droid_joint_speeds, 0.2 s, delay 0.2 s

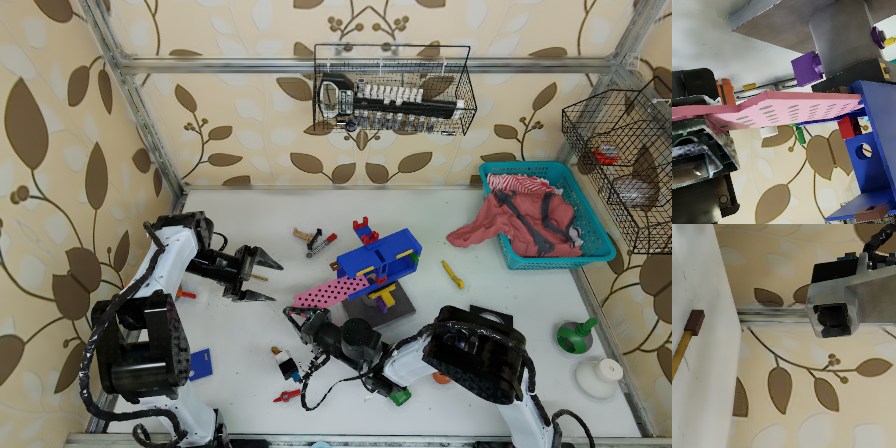R joints 63 123 52 69 6 -90, 261 170 120, 54 84 -3, 3 2 100, 4. L joints 7 98 78 -80 57 -60, 295 200 186, 1 -83 -55, 95 -17 26, 64. Camera -120 54 893, 63 2 -78, 1 -100 -2

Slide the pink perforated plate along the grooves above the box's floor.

[-0.05, -0.05, -0.08, 0.01, -0.06, -0.01, 1.00, 0.00, 0.00, 0.00, 0.00, 0.00, 0.00, 0.33]
